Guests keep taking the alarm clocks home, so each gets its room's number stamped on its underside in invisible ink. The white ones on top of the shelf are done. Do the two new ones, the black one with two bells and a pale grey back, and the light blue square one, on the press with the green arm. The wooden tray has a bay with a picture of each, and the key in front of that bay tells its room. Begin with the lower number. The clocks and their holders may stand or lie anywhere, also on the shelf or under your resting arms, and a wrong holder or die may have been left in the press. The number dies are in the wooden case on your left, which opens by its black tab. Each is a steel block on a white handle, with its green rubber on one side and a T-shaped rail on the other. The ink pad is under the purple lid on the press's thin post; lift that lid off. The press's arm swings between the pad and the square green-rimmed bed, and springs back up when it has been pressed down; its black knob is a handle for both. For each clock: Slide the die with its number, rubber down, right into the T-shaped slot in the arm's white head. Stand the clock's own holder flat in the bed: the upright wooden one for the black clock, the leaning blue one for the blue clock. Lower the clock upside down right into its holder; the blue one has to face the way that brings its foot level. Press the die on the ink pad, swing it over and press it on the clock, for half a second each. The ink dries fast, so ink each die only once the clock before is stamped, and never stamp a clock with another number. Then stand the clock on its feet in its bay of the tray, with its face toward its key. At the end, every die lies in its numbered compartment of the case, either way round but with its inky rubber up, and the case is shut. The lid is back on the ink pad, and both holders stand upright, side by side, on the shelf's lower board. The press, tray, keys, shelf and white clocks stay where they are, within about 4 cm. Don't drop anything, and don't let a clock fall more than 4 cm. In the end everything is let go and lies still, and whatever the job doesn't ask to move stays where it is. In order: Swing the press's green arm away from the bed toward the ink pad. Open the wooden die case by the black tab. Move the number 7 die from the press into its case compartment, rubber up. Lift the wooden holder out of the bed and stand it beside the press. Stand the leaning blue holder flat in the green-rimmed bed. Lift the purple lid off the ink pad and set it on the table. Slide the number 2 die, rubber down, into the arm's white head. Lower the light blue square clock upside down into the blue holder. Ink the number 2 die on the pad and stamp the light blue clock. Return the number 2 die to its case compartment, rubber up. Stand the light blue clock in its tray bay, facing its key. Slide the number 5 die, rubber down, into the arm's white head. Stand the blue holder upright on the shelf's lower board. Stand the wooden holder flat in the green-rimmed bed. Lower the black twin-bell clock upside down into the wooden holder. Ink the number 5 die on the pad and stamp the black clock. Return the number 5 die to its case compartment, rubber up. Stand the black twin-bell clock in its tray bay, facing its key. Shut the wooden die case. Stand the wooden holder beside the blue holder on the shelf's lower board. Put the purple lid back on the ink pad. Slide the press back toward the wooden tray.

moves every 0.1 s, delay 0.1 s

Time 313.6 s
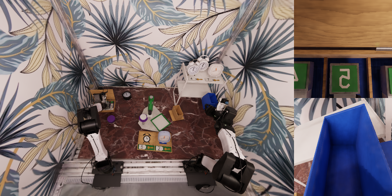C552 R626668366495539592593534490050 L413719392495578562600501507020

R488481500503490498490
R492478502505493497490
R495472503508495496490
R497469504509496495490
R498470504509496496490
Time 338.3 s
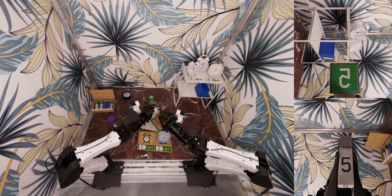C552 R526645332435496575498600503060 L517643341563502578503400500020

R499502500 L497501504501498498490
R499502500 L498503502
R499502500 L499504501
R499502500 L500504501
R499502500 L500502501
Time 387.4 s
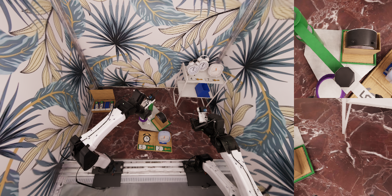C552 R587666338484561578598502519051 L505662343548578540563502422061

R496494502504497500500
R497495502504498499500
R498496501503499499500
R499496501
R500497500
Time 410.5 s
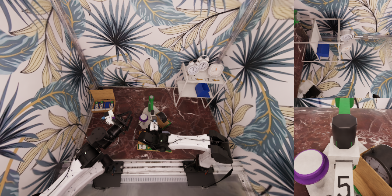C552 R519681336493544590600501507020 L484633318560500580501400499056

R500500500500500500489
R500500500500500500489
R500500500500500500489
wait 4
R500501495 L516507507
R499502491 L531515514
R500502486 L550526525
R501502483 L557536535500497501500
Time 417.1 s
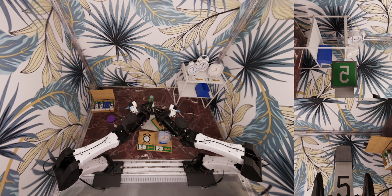C552 R517646342435496576498600503020 L514644343560499580501400498056

L504498503
L503498501
L503498501
L502499502501501498485
L502499502500501498485
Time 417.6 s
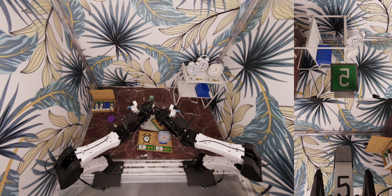C552 R517646342435496576498600503020 L514643343560498580500400498046

L502500501500501499490
hold
hold
hold
L500500500500500500482
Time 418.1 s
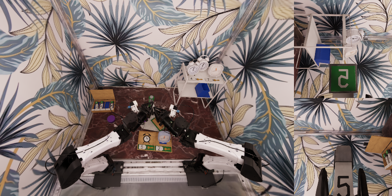C552 R517646342435496576498600503020 L515643343561498580499400498041

L500500500500500500482
L500500500500500500490
hold
hold
hold
L500500501500500500484
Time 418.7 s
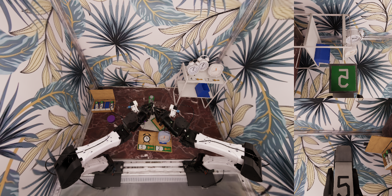C552 R517645342435496576498600503020 L515643343561498580499400498024

L500500501500500500484
L500500500500500500488
L500500500500500500488
L500500500500500500488
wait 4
R499501500500500500514
R499501500500500500506
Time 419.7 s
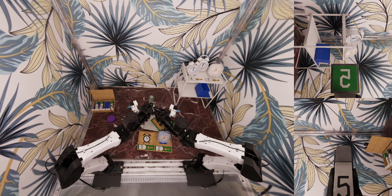C552 R517645342435496576498600504021 L515643343561498579499400498020

hold
R500503500
R500503500
R500503500
R500503500
R500503500499500499520
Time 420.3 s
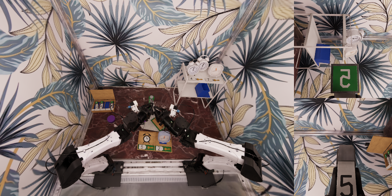C552 R517645342435495576497600504030 L515643343561498580499400498020

R500503500499500499520
R500503500499500499511
R500503500
R500503500
R500503500
R510503487
R520503474
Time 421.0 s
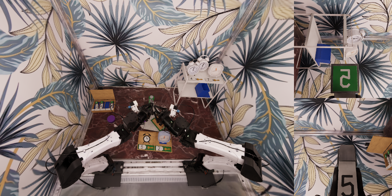C552 R519644340435495576496600504045 L515644343561498580499400498020

R533511466502498492500 L485507507500500507490
R539525465505497483500 L470516514499501514490
R533539483508496472500 L451529523497501523490
R522550497510495463500 L443538524496504530490
R513557506512493457509 L444547523493507534490
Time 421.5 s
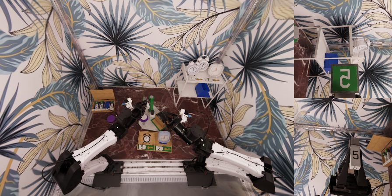C552 R533643331433494574507599515045 L499647352556508583514401500020

R510561507512490454509 L447551521492510536490
R509559504512488455513 L449549520492512536490
R510553502513487456509 L449550521492512536490
R511551501514486457513 L447552521491512536490
R512551501514486457508 L445551521492512536490
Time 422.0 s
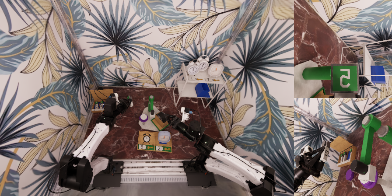C552 R540660337432520570556576533067 L469665366546542578557419510020

R514552502514487458510 L443549521492512536490
R514551502513487458506 L442547522493511536490
R515552503513487458505 L441547523493510536490
R516550504513487458500 L439547523492509536490
R516550505513488459500 L435547525492508536490
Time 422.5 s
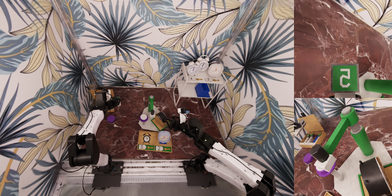C552 R546671340437536568577539550076 L447679376531562572584446510020

R517550505513488459500 L431547525492507537490
R507545512510491468500 L429547526492506537490
R499541519507493477500 L428547525492505537490
R496527517505496487500 L439546522493504532490
R499515511505499493500 L450545519494503527490
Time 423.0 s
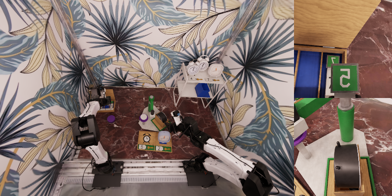C552 R546687344445553564578505562076 L421695387506576565599485508020

R502501505505500498500 L469542515496503518490
R502498504505501500500 L482538515498502512490
R502501502 L489524511500501507490
R502503501 L493513508501500505490
R502504500 L495506504501500503490
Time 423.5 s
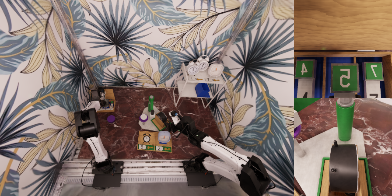C552 R547686345446551567578501563076 L414707391497578562600499505020

R501503500 L496506502
L497508501
L497509500
L498509499
L499508499
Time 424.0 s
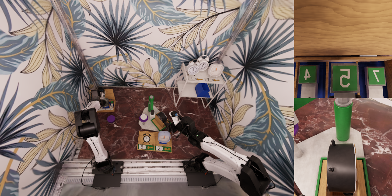C552 R547687346446550568578500562076 L414707392496577563600501505020

L499506498
L500503499
L500502499
L500502499
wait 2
R495506506 L500503499
R489511514500499499500 L499505499
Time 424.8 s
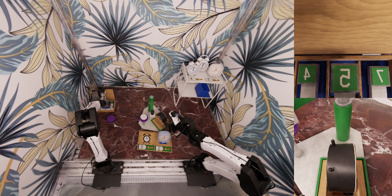C552 R547687346446550568578500562076 L413708392496578562600501505020

R483515520 L500508499
R480511524503499500500 L500510498
R484497520506500502500 L500509498
R482489521508499503500 L500510497
R481485522509499504500 L500509498
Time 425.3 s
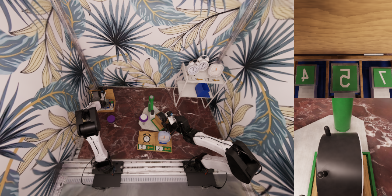C552 R543697351449556565579500562076 L413711392496578563600501505020

R483488520507499503500 L500509498
R485491517506499502500 L500511498
R486489515506499502500 L500512497
R486490515505499502500 L500512497
R488490511504499502500 L500512497
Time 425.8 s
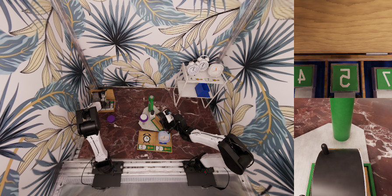C552 R540698356448553567579499562076 L413714392496578562600501505020

R490489508504499502500 L500511498
R492488506504499502500 L500509498
R492489506503499502500 L500509498
R493490505503499501500 L500509498
R493491505503499501476 L500508497
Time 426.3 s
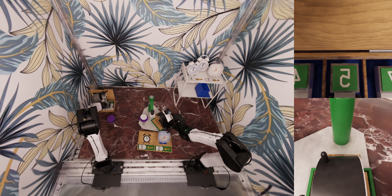C552 R539698357448552568579499562076 L413716392496578563600501505020

R494492504502499501476 L501506497
R497496503501499501487 L501504497
L500503498
L500503497
L501504497
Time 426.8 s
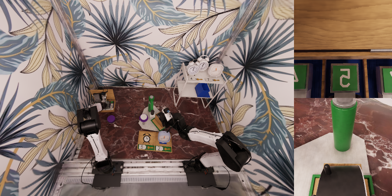C552 R538696358447550569578498562053 L413717392496578563600501505020

R500500500500500500476 L501504497
R500500500500500500476 L500503498
R501500500500500500487
R500500500500500500487
R500500500500500500487
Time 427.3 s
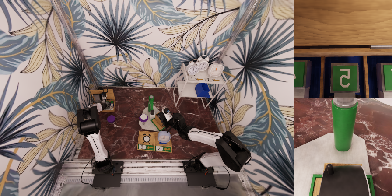C552 R537696358447550568578498562042 L413718392496578562600501505020

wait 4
L501500500500500500514
L501499500500500500510
L500500500500500500508
L501501498
L501501498
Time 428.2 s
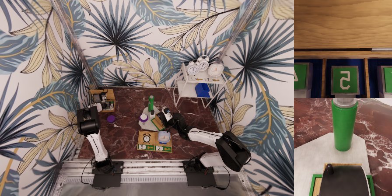C552 R537696358447550568578498562042 L413718392496578563600501505030

L501501498
L501490498
L501478498
L501459499
L499438503
L498414506504500501500
L497401506505500501500
L496400504504500500495
